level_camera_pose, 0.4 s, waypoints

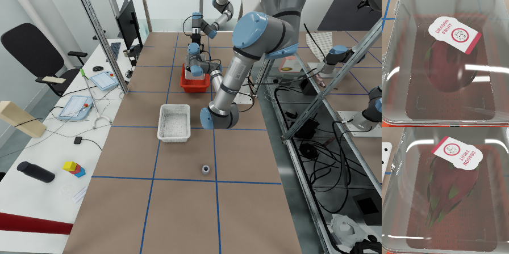R 29 814 1379, -3 89 -45, -100 -1 6, 70. L 17 812 1126, 3 90 44, 100 0 -5, 1. Camera 1022, -2 81 58, 100 2 0
R507704595497589455400499506070 L504703532503590544600500495001

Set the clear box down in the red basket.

R508706595497589455400499505070 L504705533502589545600500494000
